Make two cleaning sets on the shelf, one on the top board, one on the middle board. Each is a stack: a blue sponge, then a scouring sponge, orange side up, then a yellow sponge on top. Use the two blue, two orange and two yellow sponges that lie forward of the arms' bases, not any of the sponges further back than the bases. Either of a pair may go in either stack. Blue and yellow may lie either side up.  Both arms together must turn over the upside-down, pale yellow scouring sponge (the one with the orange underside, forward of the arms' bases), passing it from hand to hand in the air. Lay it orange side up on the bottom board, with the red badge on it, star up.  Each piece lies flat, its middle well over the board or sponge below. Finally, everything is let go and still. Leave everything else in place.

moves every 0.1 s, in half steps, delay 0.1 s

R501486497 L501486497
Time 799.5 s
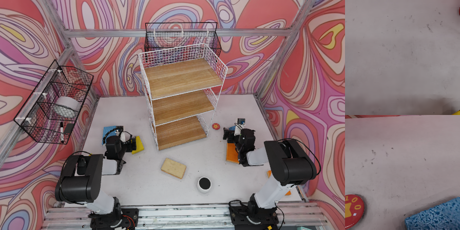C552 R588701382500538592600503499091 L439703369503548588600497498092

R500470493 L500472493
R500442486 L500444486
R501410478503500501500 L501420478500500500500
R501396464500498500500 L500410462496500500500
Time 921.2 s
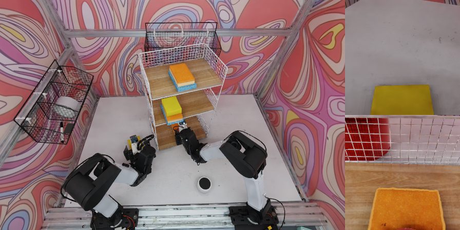C552 R512702382470540587594499533046 L453698356461532586591501541091

R497482502
R497482502
R497482502
R497482502
R497482502 L499522503
R497482502 L499542503500496500500
R497484502 L500564504
R497484502 L499572503
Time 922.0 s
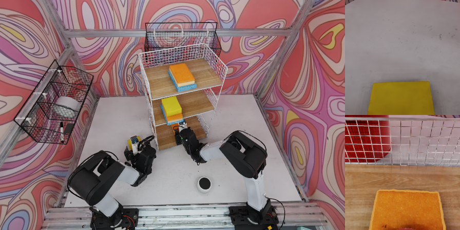C552 R512702382470539587594499533046 L453704357460534585591503541091

R497486502 L499550506505494497500
R498488501 L501532506510496494500
R495488515 L503510508512496493500
R493488530 L499508506508496497500
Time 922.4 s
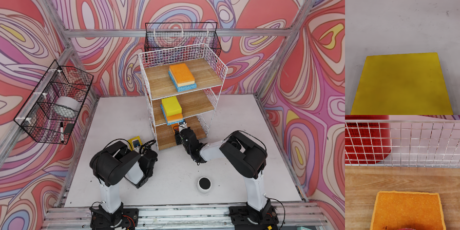C552 R512701382470538587594499533046 L453712357460534585591502542091

R494490528 L497508502
R501506516 L496506500
R503526498494498494490 L497508499
R501530494494498494490 L497508499
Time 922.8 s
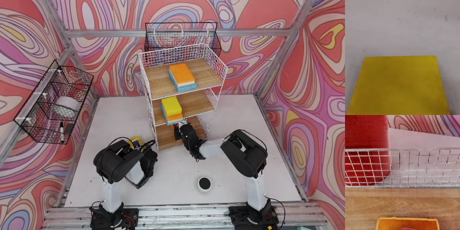C552 R510696386469534589595501532046 L453711357460532586590499543091

R504530495494498494540 L497508499499498503460
R504530495494500494540 L494508499499498503460
R504528495494500494532 L494508499499498503478
R504526495494500494507 L494508499498498501492
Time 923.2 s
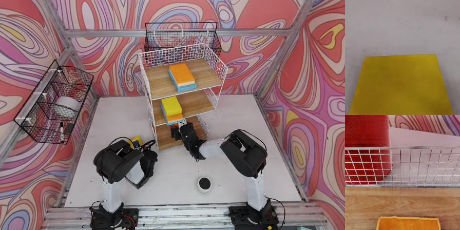C552 R510697386469534589595501533087 L453711357460532586590499543059

R504526495494500494500 L496510498497498502492
R504526495494500494500 L496510498498498504492
R504528495494500494500 L498510497
R504526495494500494500 L496510498
R507510489494500494500 L497484495
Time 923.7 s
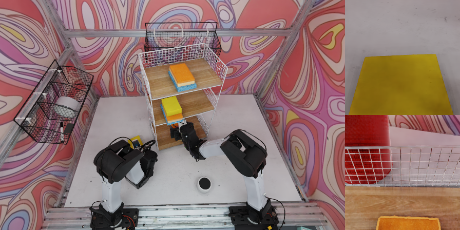C552 R510697386469535589595501533090 L453711357460532586590499543059

R509492480495500496500 L499460494498498504490
R519488462495498496500 L503432486499502503490
R529480444498496497500 L508422479498506504490
R534474434 L509434469491508508490
